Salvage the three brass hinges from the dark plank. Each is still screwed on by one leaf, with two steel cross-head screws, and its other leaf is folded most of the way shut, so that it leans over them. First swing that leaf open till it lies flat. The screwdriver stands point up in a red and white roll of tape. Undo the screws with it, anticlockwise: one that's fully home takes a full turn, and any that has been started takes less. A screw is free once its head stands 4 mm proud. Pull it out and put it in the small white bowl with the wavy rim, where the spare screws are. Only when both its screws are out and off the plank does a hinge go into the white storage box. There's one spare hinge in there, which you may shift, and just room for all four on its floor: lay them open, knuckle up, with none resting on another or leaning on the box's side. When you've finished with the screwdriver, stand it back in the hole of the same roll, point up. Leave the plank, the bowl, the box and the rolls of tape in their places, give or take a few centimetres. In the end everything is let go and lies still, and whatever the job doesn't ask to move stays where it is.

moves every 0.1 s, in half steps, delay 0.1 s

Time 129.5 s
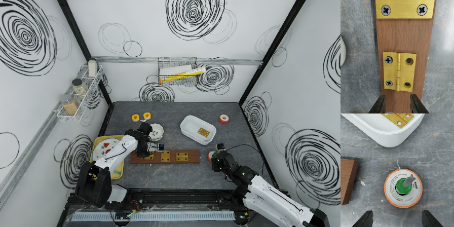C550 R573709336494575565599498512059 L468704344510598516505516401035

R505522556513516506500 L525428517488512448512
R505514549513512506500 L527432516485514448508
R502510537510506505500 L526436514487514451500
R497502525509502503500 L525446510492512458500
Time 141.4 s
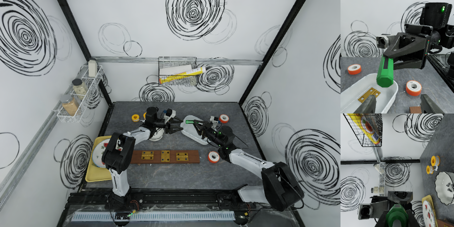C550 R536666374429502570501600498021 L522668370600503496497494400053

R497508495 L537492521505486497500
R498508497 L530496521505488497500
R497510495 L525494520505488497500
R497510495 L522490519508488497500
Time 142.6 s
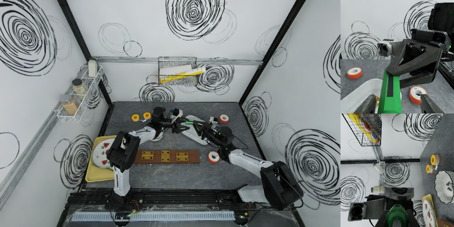C550 R536667373428502570501600498021 L531668371600503498498495400053

L506492513505490497500
L506492513505490497500
L506492513506490498500
L506492513506490498500
L506492513506490498500
L506492513505490497500
L506492513505490497500
L506492510505492497500
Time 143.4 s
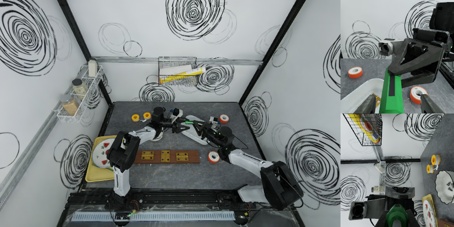C550 R536667373428501570501600498021 L531668371600503499499494400053

L505492508508494497500
L505492508506494498500
L505492508505494497500
L505492508505494497500
L504492507505494497500
L504492507506494498500
L504492507506494498500
L504492507505494497500
L504492507505494497500
L504492507505494497500
L504492507505494497500
L504492507505494497500
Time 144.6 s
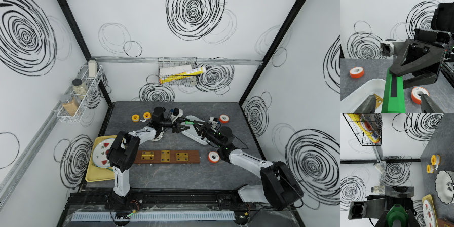C550 R536667373428502570501600498021 L531668372600503500501495400053

L503494505505496497500
L503496505
L503496505
L503498505
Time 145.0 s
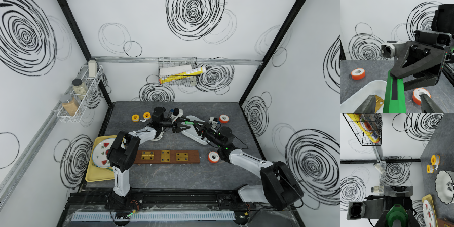C550 R536667373428502570501600498021 L531668372600502501501496400053

L503498505
L503498505
L504496507502496499478
L506494510502496499478
L505494508502498499460
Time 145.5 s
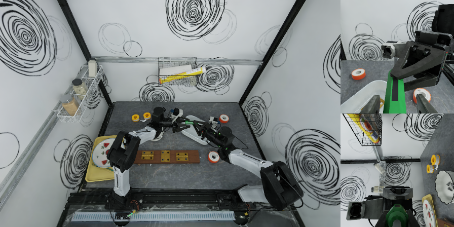C550 R536667373428502570501600498021 L532667372600502501501497400038

L504496509502498499467
L503500505500498500479
L502498503500498500479
L502498503500498500479
R500500500500500500529
R500500500500500500529
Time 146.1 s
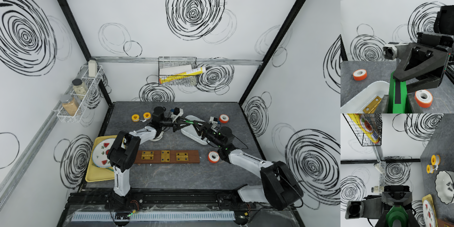C550 R536667373428501570500600498023 L532667373600502502502497400021

R500500500500500500524
hold
hold
hold
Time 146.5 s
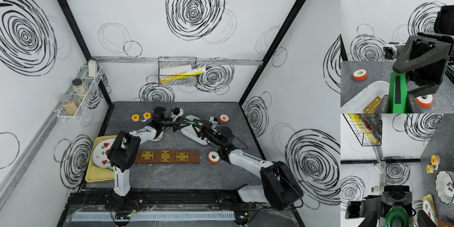C550 R536667373428501570500600498049 L532667373600502502502497400021

R512502490 L482500502
R522502479 L465502501
R541500464 L437502498
R556488454 L411504495
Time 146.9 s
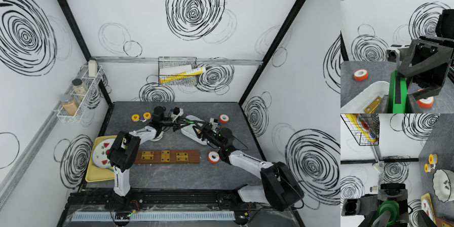C550 R537669371428503570501600497049 L531667374600502503503497400021

R564486452 L401498487
R571494459 L408484476507508507490
R574504464496496498500 L419476462512512511490
R568510473493494497500 L434480457511514514490
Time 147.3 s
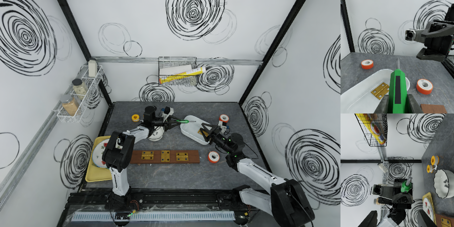C550 R548665365430498572499600502049 L517670377600505506507494400021

R568512476493492497500 L445490455511514521490
R567510478493490497500 L453498457510516530490
R565510479493490497500 L458504453508516531490
R567508478494490499500 L455510445504516533490
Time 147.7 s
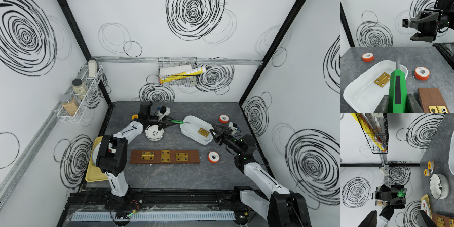C550 R562665364432499573500600501049 L510668375599516503503501400021

R565504475494488499500 L452522440501514538490
R563504476496488500500 L453526445497510535490
R563500476496486500500 L454530447496510538490
R564498478497486499500 L451534450494510539490
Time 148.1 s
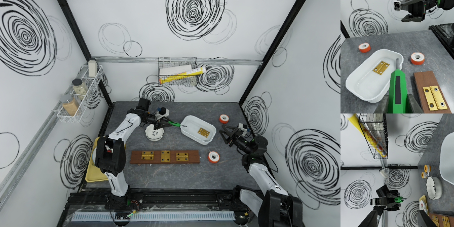C550 R575666362432500574500600499049 L505668370594533500497508400021

R562492482500488500500 L455530455495510537490
R565480482503488498500 L453528457496510538490
R568474484505486497500 L450528456496508538490
R560474485507488496500 L455524460496508534490
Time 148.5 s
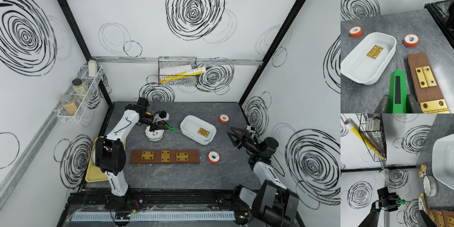C550 R588668361432501573498600496049 L500671366586551497491510401021

R543478486507488496500 L452524459498508537490
R531482485507488496500 L449520457498508542490
R520482490505490497500 L445520455500508545490
R515482493505494497500 L444520450503510548490
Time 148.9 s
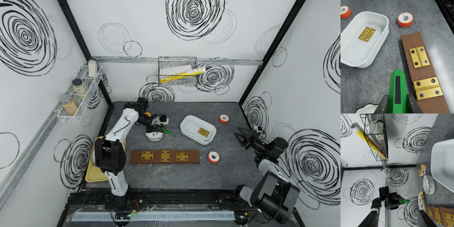C550 R596667360430501571498600497049 L494675363574567496486509401021

R504484495503496498500 L443520449504510550490
R505484497 L444514446505512552490
R506486498 L444510443507512552490
R507488500 L443510444507512552490
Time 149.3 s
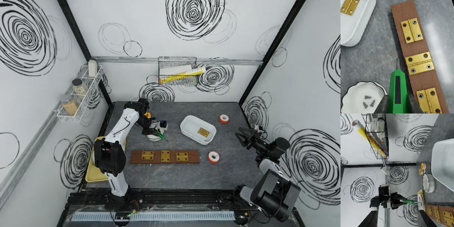C550 R596666359428500570499600498049 L486681359554584495480508402021

R507488500 L438512445506510553490
R507488500 L437520443504510554490
R507488500 L436526441500510555490
R507488500 L438526445500508552490
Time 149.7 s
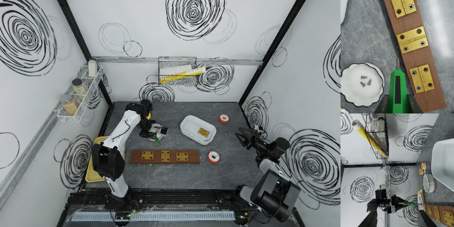C550 R596666359428500570499600498049 L480683355530596500472508404021

R507488500 L447518451498506542490
R504492500 L453516457499504532490
L461514461497502525490
L468516461497500521490
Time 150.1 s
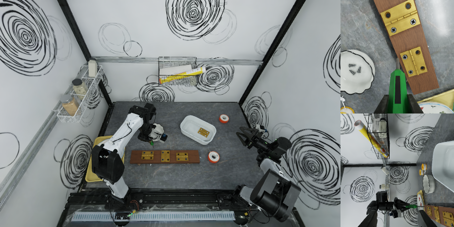C550 R597664359428500570500600500049 L474687352510600501466505406021

L474514467496500517490
L479510468498500511490
L483510473498500508490
L485512474
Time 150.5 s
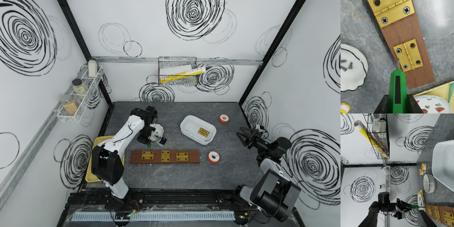C550 R597665359428500570499600499049 L471690350501600502465502406021

L488512474
L491508475
L492502477
L494498475
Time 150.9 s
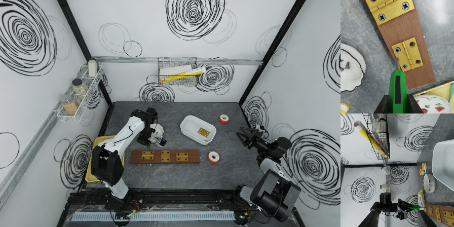C550 R597665359428500570499600499049 L470692350499600502464502407021

L493498474
L492498472
L492498472
L492498472
L492498472
L492498472
L492498472
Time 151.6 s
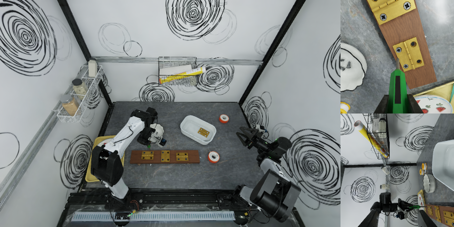C550 R597664359428500570499600499049 L470692350499600503464502407021

L494498475
L495498482
L499502487
L500504488
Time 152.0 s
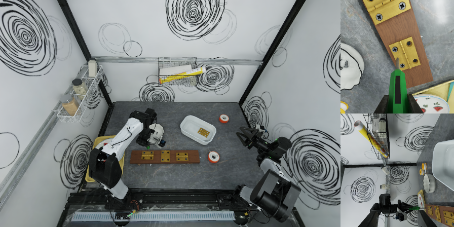C550 R597664359428500570499600499049 L469691348499600503465503406021

L498504489
L498504489
L499502491
L501502490
L499502491
L499502491
L499502491
L499502491
L499502491
L499502491
L500502493
L501502494
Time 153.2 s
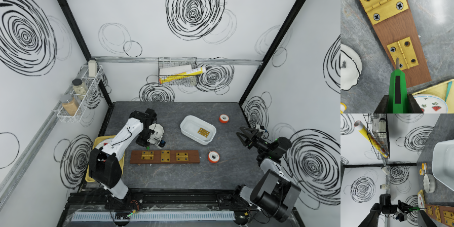C550 R597664359428500570499600499049 L469691347499600502465501406021

hold
hold
hold
hold
hold
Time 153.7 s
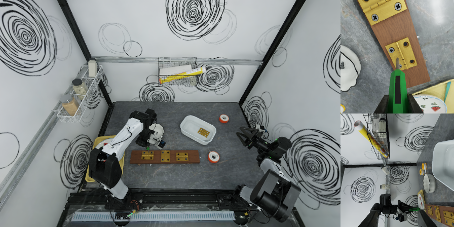C550 R597664359428500570499600499049 L469692347499600501465500406021

hold
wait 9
L500500500500506500490
L500500500500512500490
L483500506500504500490
